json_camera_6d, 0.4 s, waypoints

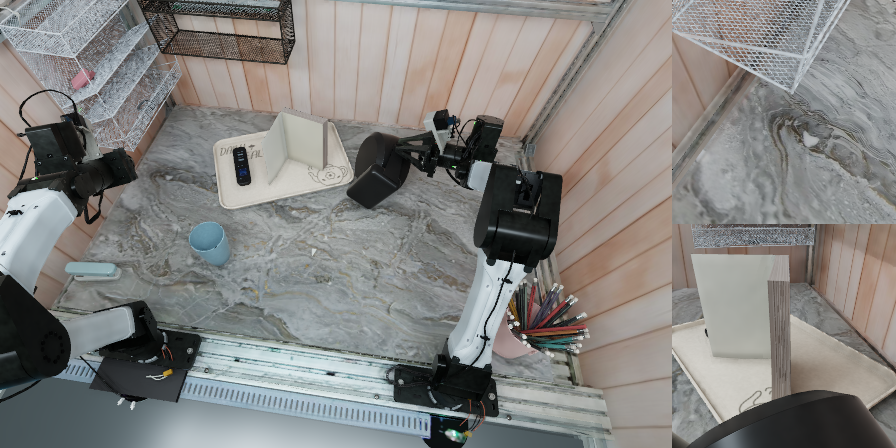R 161 -187 816, -93 -28 25, 37 -79 49, 24. L -483 -126 744, -23 -32 92, 94 -30 13, 65. Camera 760, 0 -53 -85
{"right": {"position": [0.161, -0.187, 0.816], "rotation": [-0.065, -0.543, -0.837, 0.370, -0.792, 0.485], "gripper": 0.024}, "left": {"position": [-0.483, -0.126, 0.744], "rotation": [-0.234, -0.899, -0.371, 0.945, -0.301, 0.131], "gripper": 0.065}}

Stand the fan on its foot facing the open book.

{"right": {"position": [0.161, -0.200, 0.797], "rotation": [-0.070, -0.552, -0.831, 0.377, -0.786, 0.491], "gripper": 0.000}, "left": {"position": [-0.483, -0.126, 0.744], "rotation": [-0.231, -0.897, -0.376, 0.944, -0.300, 0.137], "gripper": 0.065}}
